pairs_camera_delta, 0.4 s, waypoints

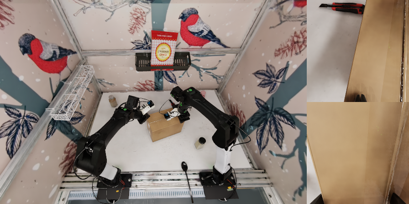R 173 102 831, -2 58 81, -35 -77 54, 73. L -34 96 832, 58 19 80, 52 67 -53, 0. Camera 874, -1 -64 -77

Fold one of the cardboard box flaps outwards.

R: position x=-9 y=-24 z=-1 rotation rx=+11.2 ry=-3.4 rz=+2.8 grip=-13 | L: position x=-2 y=+9 z=+2 rotation rx=-2.7 ry=-0.6 rz=+0.4
